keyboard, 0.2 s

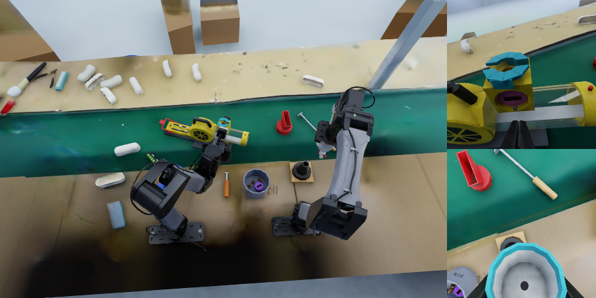R 344 750 450, 12 93 35, 96 -1 -29, 56. L -23 880 533, 25 28 93, 95 14 -29, 3. Camera 982, -2 88 48, 100 2 0

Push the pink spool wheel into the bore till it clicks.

R> x42 L> d25 f21 s11 k10 e2 l1 x1
